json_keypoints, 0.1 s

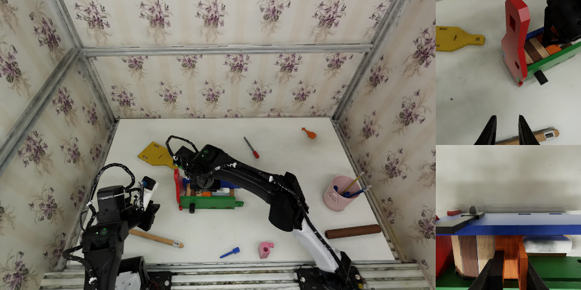R 298 91 97, 25 -1 -97, -3 -100 0, 33. L 201 261 154, 65 -34 -68, -47 -88 -1, 25. Camera -149 59 875, 64 -2 -77, -2 -100 0
{"right": {"points": [268.2, 91.6, 213.5, 299.0, 117.5, 97.3, 297.6, 64.6, 97.3]}, "left": {"points": [123.0, 301.4, 235.8, 190.0, 240.9, 153.6, 211.0, 280.4, 153.9]}}

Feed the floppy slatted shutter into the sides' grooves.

{"right": {"points": [267.9, 90.6, 214.6, 297.9, 108.4, 98.1, 296.8, 68.4, 98.6]}, "left": {"points": [123.0, 301.3, 235.8, 189.8, 240.5, 153.7, 211.2, 280.4, 154.0]}}
